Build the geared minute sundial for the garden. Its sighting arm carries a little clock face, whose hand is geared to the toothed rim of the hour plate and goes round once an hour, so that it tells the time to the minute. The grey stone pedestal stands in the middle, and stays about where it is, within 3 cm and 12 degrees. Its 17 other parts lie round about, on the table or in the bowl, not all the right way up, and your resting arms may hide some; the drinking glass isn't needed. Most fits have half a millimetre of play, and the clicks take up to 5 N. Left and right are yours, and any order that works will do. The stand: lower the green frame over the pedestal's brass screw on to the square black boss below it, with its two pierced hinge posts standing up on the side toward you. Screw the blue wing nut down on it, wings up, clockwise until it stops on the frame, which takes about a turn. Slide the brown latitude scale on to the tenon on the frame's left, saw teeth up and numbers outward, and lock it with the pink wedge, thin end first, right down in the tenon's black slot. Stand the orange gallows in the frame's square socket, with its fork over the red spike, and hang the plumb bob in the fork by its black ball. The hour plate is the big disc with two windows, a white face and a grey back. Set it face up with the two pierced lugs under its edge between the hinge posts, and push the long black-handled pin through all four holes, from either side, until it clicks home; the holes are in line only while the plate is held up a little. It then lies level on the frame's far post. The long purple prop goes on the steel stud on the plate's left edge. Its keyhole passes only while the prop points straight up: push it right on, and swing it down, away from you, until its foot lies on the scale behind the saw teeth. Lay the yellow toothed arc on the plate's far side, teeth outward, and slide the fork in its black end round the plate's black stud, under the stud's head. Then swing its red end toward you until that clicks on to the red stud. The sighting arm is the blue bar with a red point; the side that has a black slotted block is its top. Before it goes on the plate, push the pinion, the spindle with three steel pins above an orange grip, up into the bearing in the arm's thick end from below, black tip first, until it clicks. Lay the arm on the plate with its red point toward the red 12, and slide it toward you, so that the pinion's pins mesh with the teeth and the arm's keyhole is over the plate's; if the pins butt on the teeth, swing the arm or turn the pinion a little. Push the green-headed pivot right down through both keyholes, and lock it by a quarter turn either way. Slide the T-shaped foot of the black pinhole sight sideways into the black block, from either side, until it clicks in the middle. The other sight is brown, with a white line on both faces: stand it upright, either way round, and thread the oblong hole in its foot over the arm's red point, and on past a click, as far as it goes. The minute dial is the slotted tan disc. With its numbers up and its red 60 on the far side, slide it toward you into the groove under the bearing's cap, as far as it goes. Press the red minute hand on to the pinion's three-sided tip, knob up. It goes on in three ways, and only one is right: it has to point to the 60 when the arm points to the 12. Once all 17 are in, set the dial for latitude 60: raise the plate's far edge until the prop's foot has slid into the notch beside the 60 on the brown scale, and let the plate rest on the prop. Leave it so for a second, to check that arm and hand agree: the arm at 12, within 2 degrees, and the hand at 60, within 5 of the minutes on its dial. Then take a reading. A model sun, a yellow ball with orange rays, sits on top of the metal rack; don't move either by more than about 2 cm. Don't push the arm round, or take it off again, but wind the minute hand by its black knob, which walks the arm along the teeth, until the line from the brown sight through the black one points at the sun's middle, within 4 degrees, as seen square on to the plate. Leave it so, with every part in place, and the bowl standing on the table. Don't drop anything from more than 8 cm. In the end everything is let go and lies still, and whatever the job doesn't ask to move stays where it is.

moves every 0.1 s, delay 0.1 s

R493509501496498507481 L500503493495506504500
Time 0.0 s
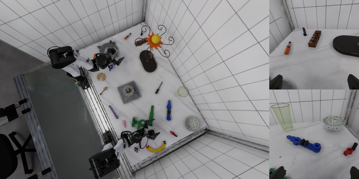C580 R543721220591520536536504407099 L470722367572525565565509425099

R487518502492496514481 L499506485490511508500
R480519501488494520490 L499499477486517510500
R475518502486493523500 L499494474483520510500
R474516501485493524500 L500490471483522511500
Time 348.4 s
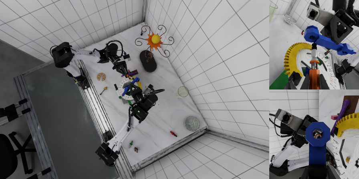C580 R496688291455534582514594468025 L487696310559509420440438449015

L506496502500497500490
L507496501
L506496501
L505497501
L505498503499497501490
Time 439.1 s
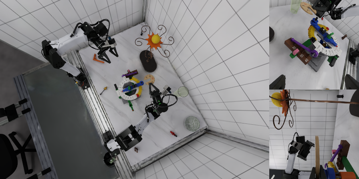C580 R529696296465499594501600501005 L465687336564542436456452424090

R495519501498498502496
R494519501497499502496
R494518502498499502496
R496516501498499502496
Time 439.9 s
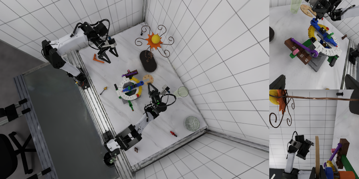C580 R527698297464500593500600500005 L465687336564542436456452424090

R501513499
R501513499
R501513499
R501513500
R502511500
R502510500
R502510500
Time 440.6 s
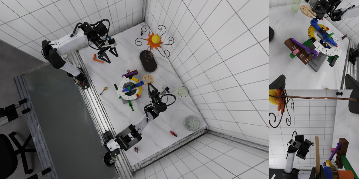C580 R527699297464500593499600500005 L465687336564542436456452424090

R502510500
R502510500
R502510500
R502509500
R502508501
R501505501
hold
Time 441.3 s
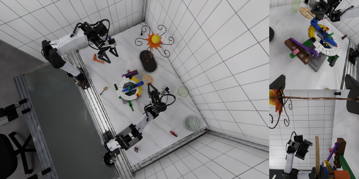C580 R527701297464500593498600499005 L465687336564542436456452424090

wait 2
R499499499
R498499499500499499496
R497499498501498499496
R496498498
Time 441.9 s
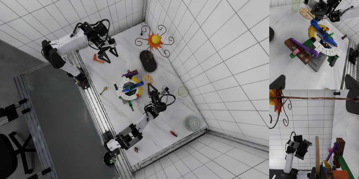C580 R527702297463501593499600499005 L465687336564542436456452424090

R496499498
R496500499
R497501499
R498503499499500501496
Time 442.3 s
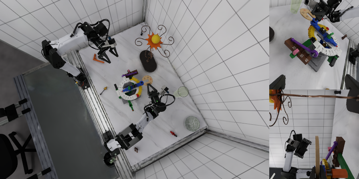C580 R526702296463500593500600500005 L465687336564542436456452424090

R498503499
R498504499
R498503499
R497502498
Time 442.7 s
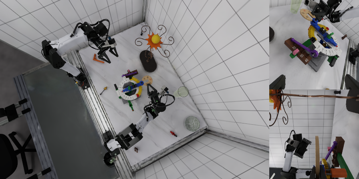C580 R526702296463500593500600500005 L465687336564542436456452424090

R496502498
R496502498
R495501498498501501496
R495501498
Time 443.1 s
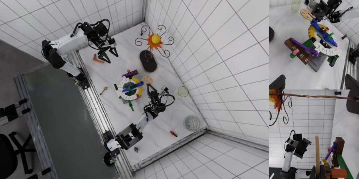C580 R526702296463500593501600501005 L465687336564542436456452424090

R492500497
R490500496498501502496
R489500497
R487499496
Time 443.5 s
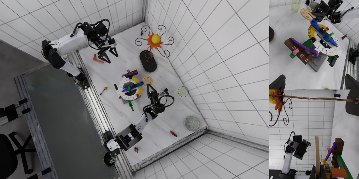C580 R526702295467500595501600500005 L465687336564542436456452424090

R484499496499497501496
R483499496499496501496
R481498496498495501496
R479498496498495502496
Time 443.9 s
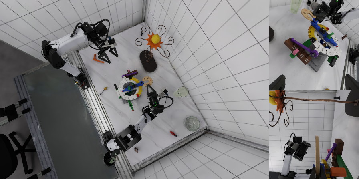C580 R526702295470499595502600501005 L465687336564542436456452424090

R477498495498494502496
R478498496498494502496
R477498496498494501496
R475498495498493501496
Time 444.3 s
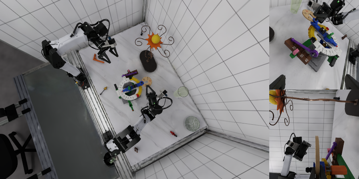C580 R525702294472500596501600501005 L465687336564542436456452424090

R500500500500500500496
R500500500
R502500500
hold
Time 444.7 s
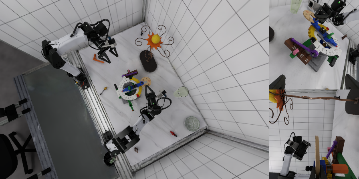C580 R523702293471500596502600501005 L465687336564542436456452424090

hold
R499498501500497502496
R496496502499494503496
R496496502499494503496
R493497501499493503496
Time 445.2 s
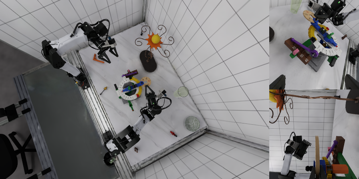C580 R523702294469499595501600501005 L465687336564542436456452424090

R491498500498492504496
R491499499498492503496
R490499500498492503496
R489499500498492503496
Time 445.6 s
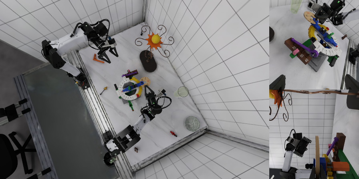C580 R521702293464500593500600501005 L465687336564542436456452424090

R491499500498493503496
R492499501499494502496
R493499502500496500496
R494496501501499499496
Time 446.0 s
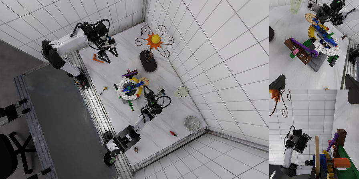C580 R520702293461500592500600500005 L465687336564542436456452424090

R495494500501502498496
R493494499500502501496
R492495499499502504496
R490495499498498505496
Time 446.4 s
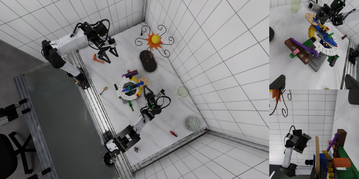C580 R519702293463499593501600501005 L465687336564542436456452424090

R489495499497494506496
R490497500497492505496
R491500500497490505496
R494499502499492500496
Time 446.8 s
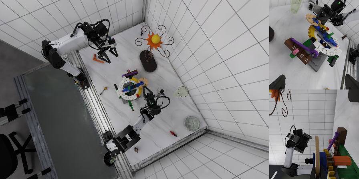C580 R518702292460499591498600500005 L465687336564542436456452424090

R496498503501494496496
R496495501502500494496
R496492500503504493496
R494493498502506497496
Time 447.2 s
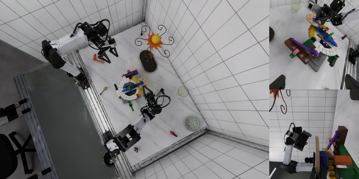C580 R518702292458499591502600502005 L465687336564542436456452424090

R492494497500507502496
R491494498499505504496
R489495498497502506496
R489498499496496508496
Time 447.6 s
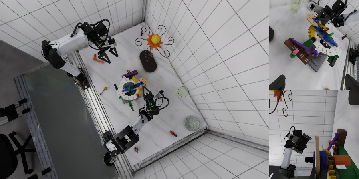C580 R518702292465499594501600502005 L465687336564542436456452424090

R490500500495492509496
R487500500496490507496
R484500499497489504496
R481500498498488501496
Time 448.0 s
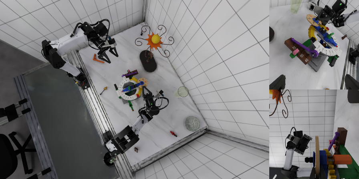C580 R517702292464499593497600500005 L465687336564542436456452424090

R481500498498488501496
R480500499498489501496
R480500499498488501496
R477500498498487501496
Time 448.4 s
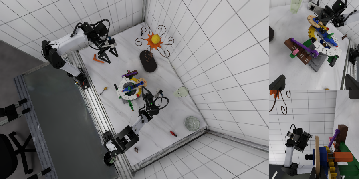C580 R516702291461499592498600500005 L465687336564542436456452424090

R475500498498486501496
R472501497498484500496
R469501496498483500496
R466501495498481500496
R465501495498480501496
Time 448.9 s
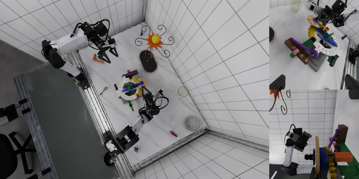C580 R516702291461499592498600500005 L465687336564542436456452424090

R462501494498479501496
R459502493498477501496
R457503492497476501496
R500500500500500500496
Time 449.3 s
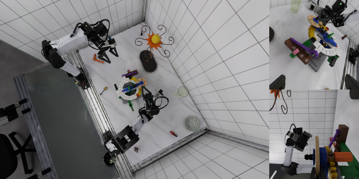C580 R516702292461499592499600501005 L465687336564542436456452424090

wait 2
R497500500
R497500500500499500514
R498500500500499500510
R498500500500499500507
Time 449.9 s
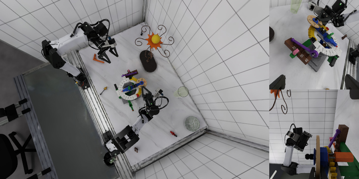C580 R516702292460499592499600501016 L465687336564542436456452424090

R498501500
R498501500
hold
R498501500
R506503488498500502500
R513505475497501503500
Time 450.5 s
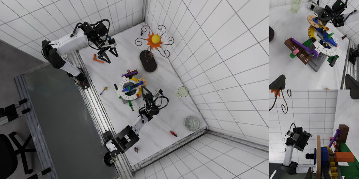C580 R516702291460499592499600501015 L465687336564542436456452424090

R513505475497501504500
R515508473494504503500
R512509476492505503500
R511507478489508501531
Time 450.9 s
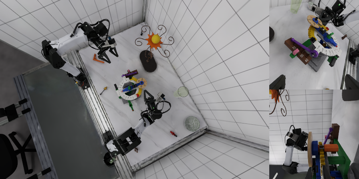C580 R521708283463502593495600495015 L465687336564542436456452424090

R511502480489510498531
R514497480488511495516
R516498479487512494500
R517503475483513493500
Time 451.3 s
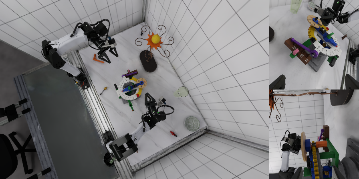C580 R524709277471513595496599485045 L465687336564542436456452424090

R520503472481515492500
R521502468479516491500
R521503466478517491500
R521504465478518491500
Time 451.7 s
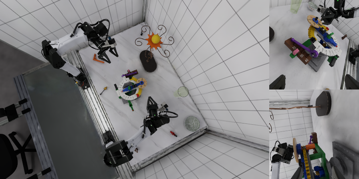C580 R530712269487532594499595467045 L465687336564542436456452424090

R522504464477518491500
R521502466477517491500
R520501467477517491500
R522500465478518491500
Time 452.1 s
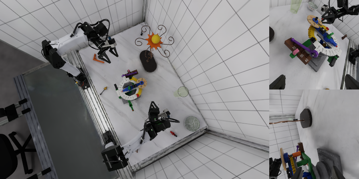C580 R536716260504552585498585448045 L465687336564542436456452424090

R524500461478519491500
R527499459478520491500
R526498459478521491500
R525496461478521492500
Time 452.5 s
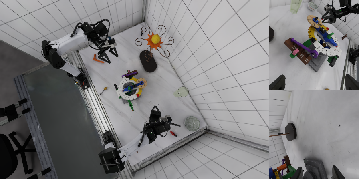C580 R542721250521569570493572431045 L465687336564542436456452424090

R524495461478522492500
R523497463478521493500
R521499466478520493500
R521499465478520493500
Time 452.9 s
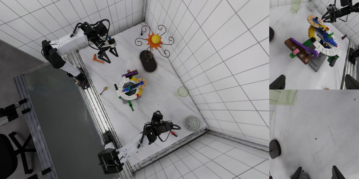C580 R548724240535580549484557419045 L465687336564542436456452424090

R522500465478521493500
R524501464478522493500
R525502463478522492500
R522505461478522493500
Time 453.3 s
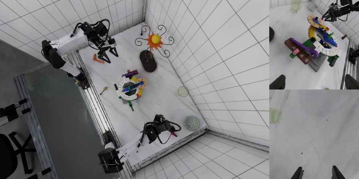C580 R554726232547584525474541412045 L465687336564542436456452424090

R519505460477522494500
R520503460477522494500
R521501461477522493500
R520501461477522492500
